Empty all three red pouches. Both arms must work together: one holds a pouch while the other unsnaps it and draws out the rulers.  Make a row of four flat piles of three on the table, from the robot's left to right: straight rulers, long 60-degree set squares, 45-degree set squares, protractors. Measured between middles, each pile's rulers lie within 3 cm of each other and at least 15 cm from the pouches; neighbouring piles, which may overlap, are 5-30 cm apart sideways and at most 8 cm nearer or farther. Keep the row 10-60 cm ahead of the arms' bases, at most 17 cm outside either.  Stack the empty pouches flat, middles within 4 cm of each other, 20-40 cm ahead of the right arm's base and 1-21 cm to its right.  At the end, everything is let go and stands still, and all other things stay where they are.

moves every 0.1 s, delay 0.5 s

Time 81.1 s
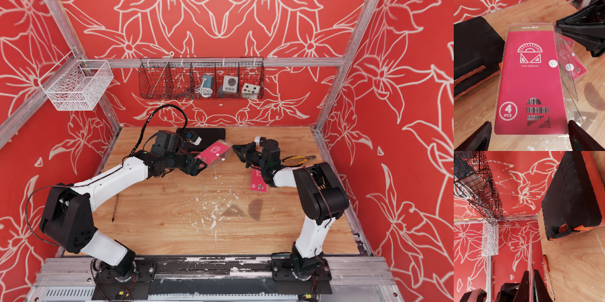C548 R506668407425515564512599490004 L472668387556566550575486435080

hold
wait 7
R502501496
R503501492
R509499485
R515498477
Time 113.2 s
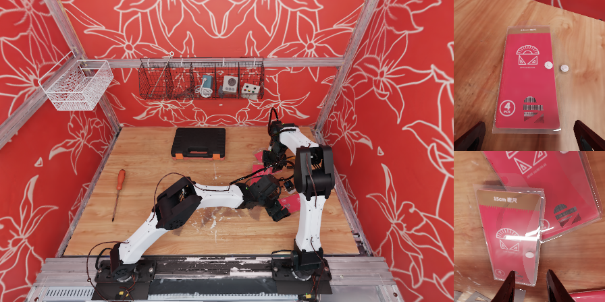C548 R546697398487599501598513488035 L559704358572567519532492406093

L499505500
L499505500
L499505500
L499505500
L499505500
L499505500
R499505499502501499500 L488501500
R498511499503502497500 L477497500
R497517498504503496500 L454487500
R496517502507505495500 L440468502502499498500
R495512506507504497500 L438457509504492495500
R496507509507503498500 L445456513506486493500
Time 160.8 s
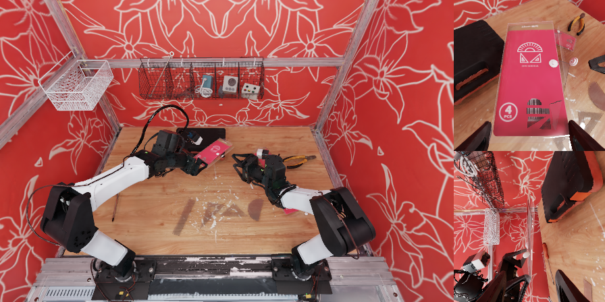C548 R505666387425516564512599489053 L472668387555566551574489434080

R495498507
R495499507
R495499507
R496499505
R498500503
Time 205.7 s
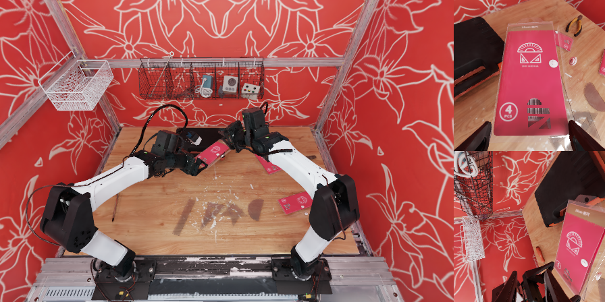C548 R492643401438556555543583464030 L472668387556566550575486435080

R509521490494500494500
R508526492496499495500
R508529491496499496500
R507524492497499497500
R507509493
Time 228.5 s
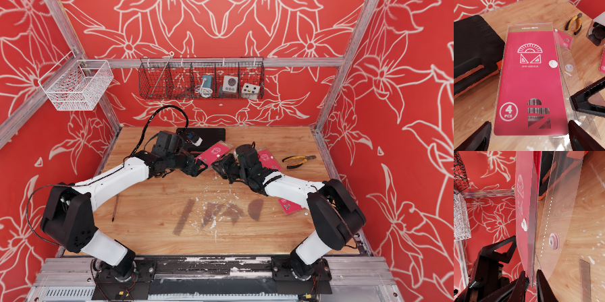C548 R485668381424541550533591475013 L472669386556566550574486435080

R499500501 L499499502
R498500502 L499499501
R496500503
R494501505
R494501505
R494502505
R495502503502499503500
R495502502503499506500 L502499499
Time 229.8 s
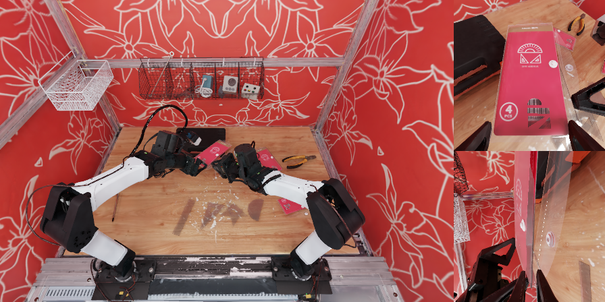C548 R485668382425542552533591475013 L471669387555566551576486436080

R496500499507497514500 L504499498499503498490
R496500499504497510500 L505499498500503498490
R497500498502497507500 L506499497500503498490
R497500498500497505500 L506499497500503498490
R497501497500497504500 L504499497499503498490
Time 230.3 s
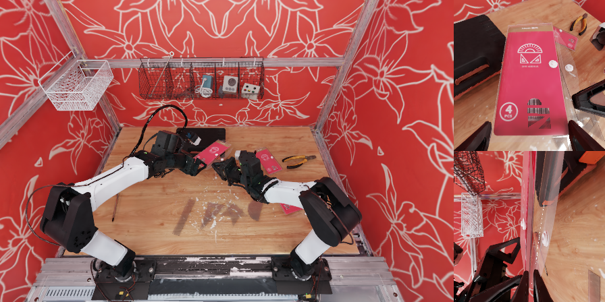C548 R485669382422526556521597485007 L471669387554567552576487437080

R497501497499497504500 L503500498
R497502497499497504500 L503500497
R497503498499497503500 L503501497
R497503498499498501500 L503501497
R498503498 L504501497
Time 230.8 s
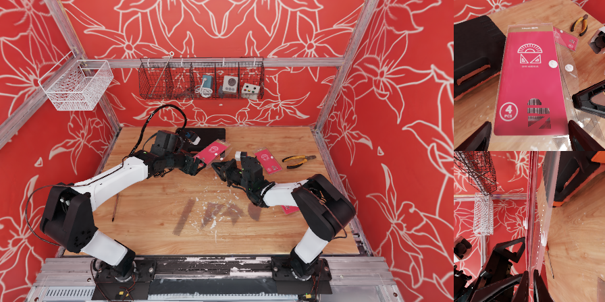C548 R485668383420517558514599490007 L470669388554566552577487437080

R498503497 L504500497
R498502498 L504501497
R499502498 L504500497
R499502499 L504500498
R499502499 L504500498
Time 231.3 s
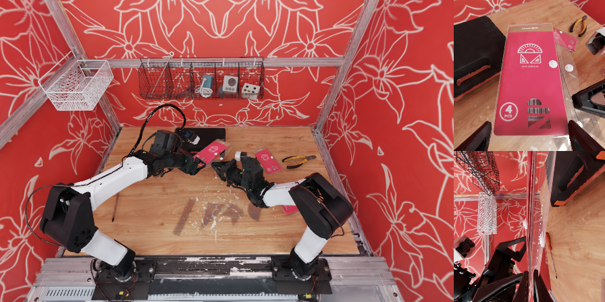C548 R485668383419514557511599491007 L470668388555566552576486437080

R500502499 L504500498
L504500498
L503499499
R500501500500500500495 L503499499
R500500500500500500495 L503499499
L503500499
hold
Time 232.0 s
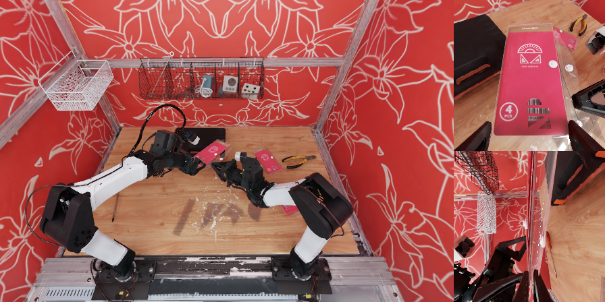C548 R485669383419514557511599490007 L470669388554567551576486437080

L498500503
L498501503
L498501503
L498500503
L498500503
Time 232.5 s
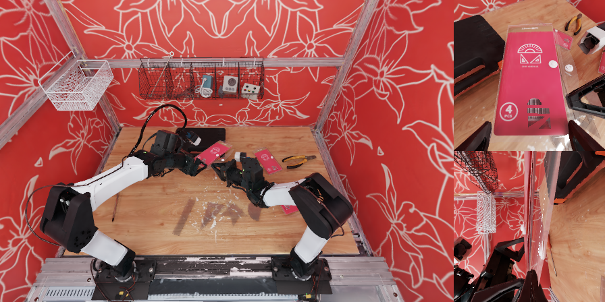C548 R485669382418515556511599490000 L472668387557566549574485435080

L498500503
L498500503
L498500503
L498500503
L498500503
L498499502
L498500502
L498500502
L498500502
L498500502
R503499498 L498500502
R506498496 L498500502
R512497490 L498500502
R518496485 L498500502
R524496484500501499509 L496500503501498501490
R527496486500503499509 L493502505501496502490
R530500492500506497507 L492504504499496501490
R529488499504508499500 L490515497494497501490
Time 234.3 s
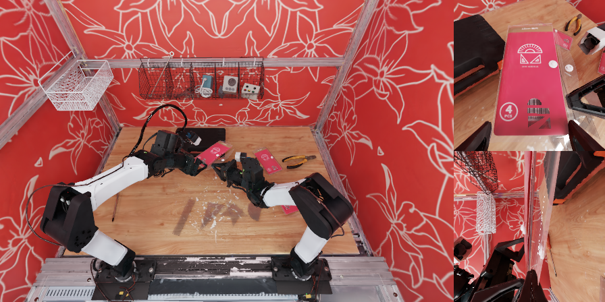C548 R485669382419515557511599490000 L472668386557566549574484435080

R524476510506507498500 L491528490485499496490
R520475517505505496500 L495533487480501488490
R517482521501503493500 L499539484475503481490
R513483524499501491500 L503543481471504477490
R510482523499499492500 L507542481471505476490
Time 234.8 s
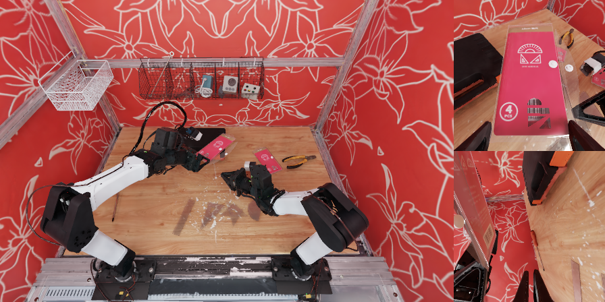C548 R496677376423527558519596479007 L474663389561559553573484433080

R507486520499497492500 L508539481472506475490
R503487515501497495500 L508531482477505481490
R499483511504497498500 L506524483482505487490
R496476510507498502500 L505519484488504494490
R494468513510498504500 L503520485491504499490
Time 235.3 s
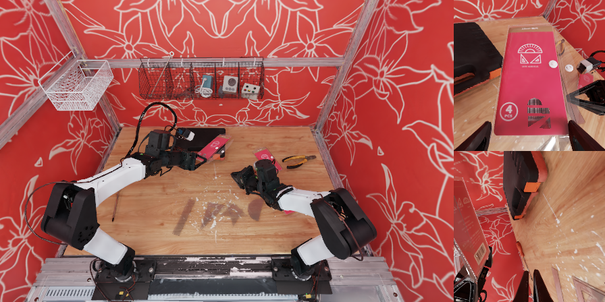C548 R505681381432544559530590468007 L472667390572552546568459440080

R493465515512499506500 L499521486495502509490
R493463516513499507500 L497520487499501516490
R493463516513499507500 L494513490507500526490
R493465515513499506500 L494500493515499532490
R494470513511499505500 L492492495519499534490
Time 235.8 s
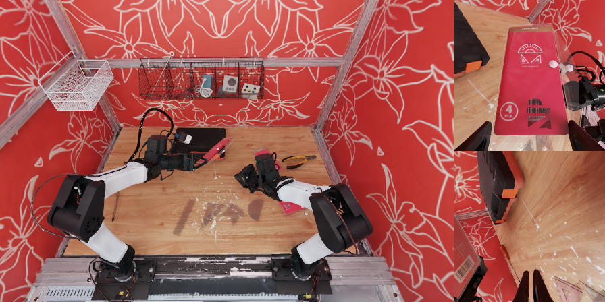C548 R508687382437558552541581459007 L474669389584540538555437445080

R496478508509500504500 L488494495519499535490
R498484505506500503500 L485505496513498530490
R499490502504500502500 L485513495507498525490
R500496501 L487517494502498518490
L490514493500499513490
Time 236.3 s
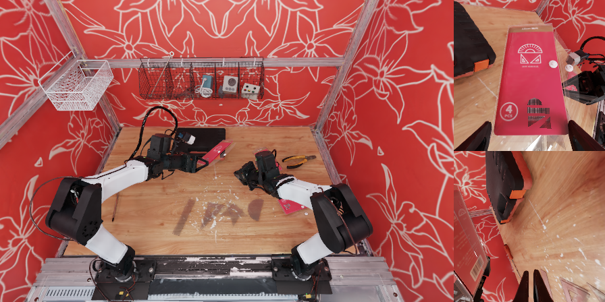C548 R508683384436554554540584463007 L475669388575550542565453440080

R501503499 L493510493499500509490
R500503499 L494508493499500508490
R500503499 L495507492498501507490
R500503499 L497506493498501505490
R500503499 L498503495499501503490
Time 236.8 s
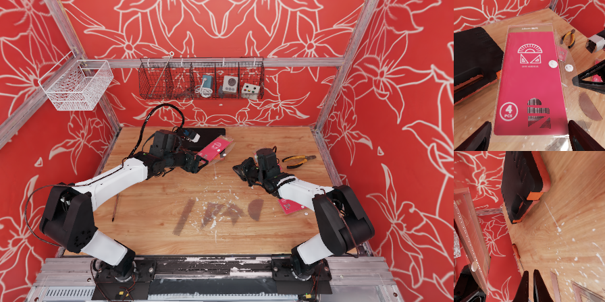C548 R507678386433548557537588469007 L473666389561559553574481436080

R500503499 L499502497
R500503499
R500503499
R500503499
R500503499
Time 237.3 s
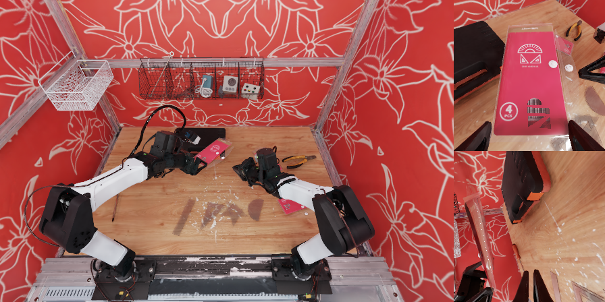C548 R507678386433548557537588469007 L472668388557563552575485436080

R500503499
R496500503
R491498507
R484493515
R477488522500501500500
R480488519
R487491513
R495497507497503499500
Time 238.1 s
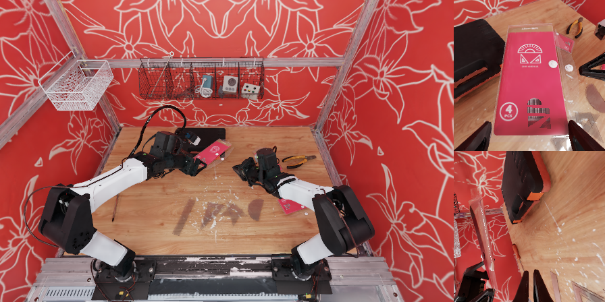C548 R506677386433548557537588469007 L471668387556564552575486435080

R498502504497502499500
R499505503497502499531
R499506502497502499531
R499505502497501499516
R498504502
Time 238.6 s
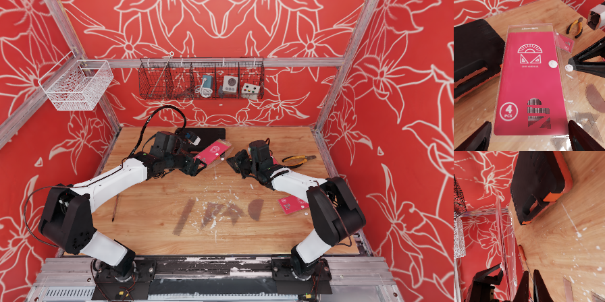C548 R500672392432545558536589472007 L471668387556564552575486435080

R498503502
R499501501
hold
hold
hold
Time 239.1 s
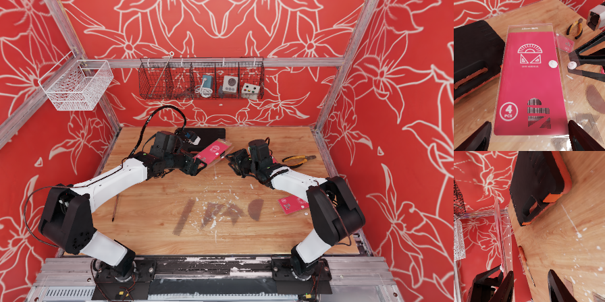C548 R500672392433547558536588470037 L471668387557564552575486436080

hold
R499499500501500500505
R499500500500500500505
hold
hold
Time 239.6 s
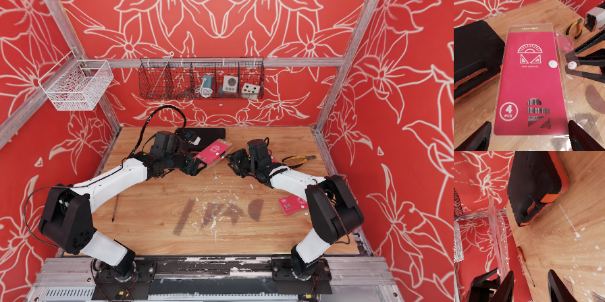C548 R499673393434548557536588468037 L471668387557564552575486435080

hold
hold
hold
hold
hold
hold
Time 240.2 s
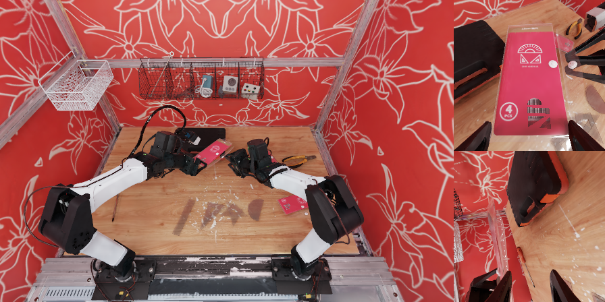C548 R499673392434549557537587468042 L471668387557564552575486435080

hold
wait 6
R505500496
R509501492
R517500486503500503512 L500499500502500503490
R523498479505500505512 L500497500505500506490
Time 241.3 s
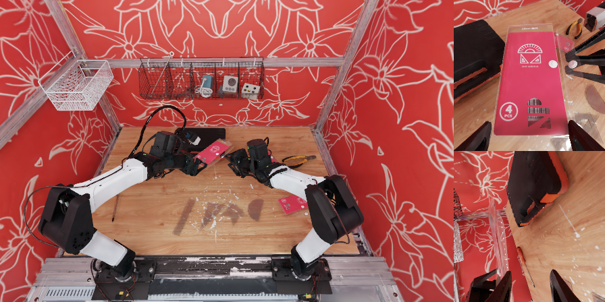C548 R499673393434549557537587468042 L471668387557564552575486435080

R521488480511500512506 L500491500514500516490
R515476487517500518500 L498484501523499525490
R508471493519499520500 L497478502529498531490
R505469495519499520500 L494474505532497533490
R503470497516499516500 L491475508532495533490
R503477497512499511500 L490475510532494532490
R503486497507499506500 L491475510529494528490
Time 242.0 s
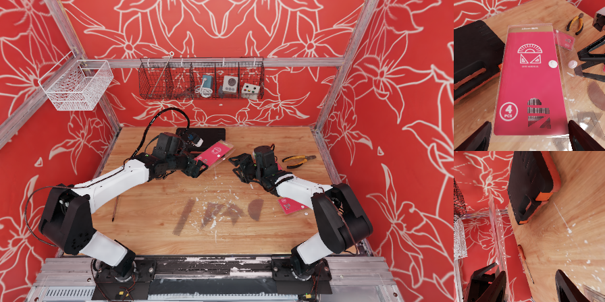C548 R504674387432543560532590471053 L473668386553565554574494433080

R504495497503499503500 L491476510527494524490
R505502496 L489481510520493517490
R505505496 L488485510514493511490
R505505496 L489487510509494505490
R502502497 L491489508506495501490
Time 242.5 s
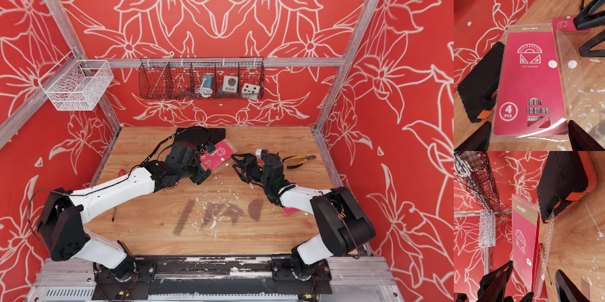C548 R505666387426518565514598488053 L477664382533561572563543435080

R501499498 L492496508496496492490
R501497499 L491501508488496483490
R501497499 L491508508477496471490
R501498500 L494511507469497463490
L499512503466499458490
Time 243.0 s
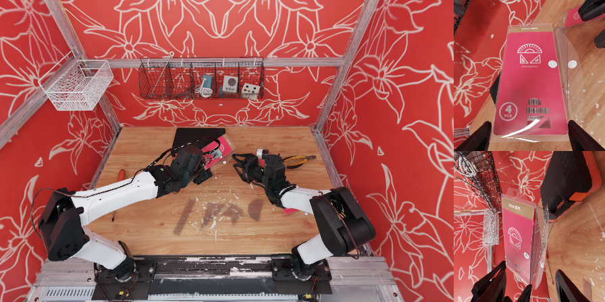C548 R506666386425516565512599489053 L476661383522553582554563445080

L505511500464501456490
L510510497470503463490
R499501500 L513509495476504472490
R494502505 L514505494484504482490
R488503510 L511502495490503489490
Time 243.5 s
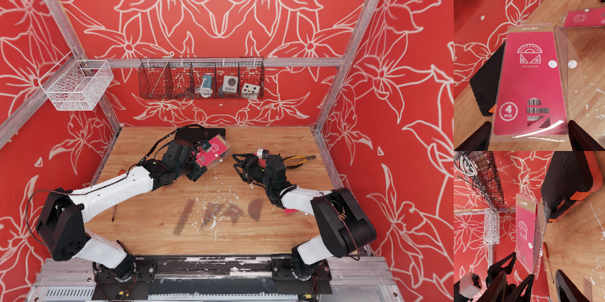C548 R506665386425516564512599490053 L470665387533563570573531438080

R480504519 L508501497494502493490
R473504526 L505501500496501496490
R476500523 L503501501497500497490
R483497518 L502501502497500498490
R491496512502502501500 L501501502
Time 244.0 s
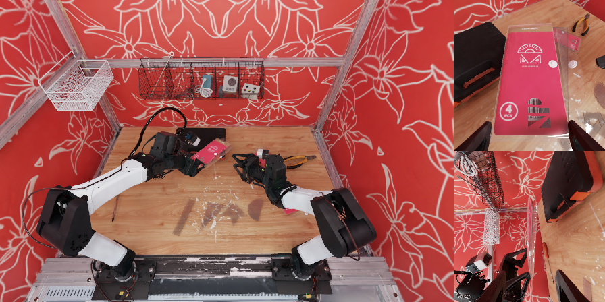C548 R506666386425516564512599490053 L471668387555564554575490435080

R494496509 L500500503
R495498507 L500497503
R495499506 L500496502
R495499506 L500497501
R495500506
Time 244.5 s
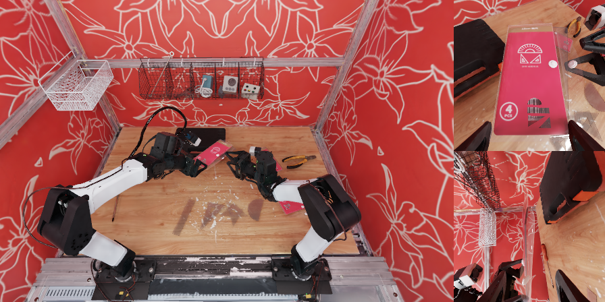C548 R499668392424517563512599489053 L472669386557564551574486435080

R496500505
R498499503
hold
hold
hold
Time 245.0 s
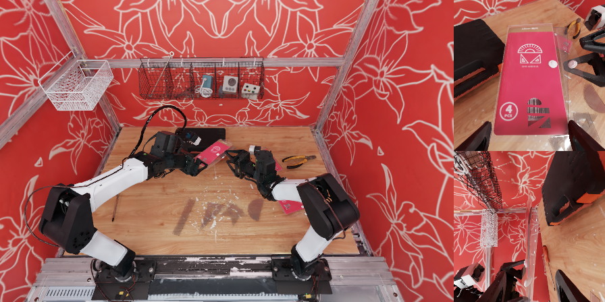C548 R499667393425516564512599490053 L472668387557564551574485435080

hold
hold
R502505498
R503510497
R507522494
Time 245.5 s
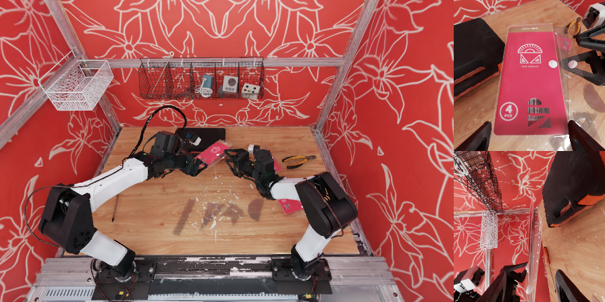C548 R498667394425515565512599490053 L472668387557564551575485435080

R511534490498500499500
R512533489497500499500
R511521491
R517500496
R524490498
R532483505500499500495
R535478508500498499495
R525483513499497499494
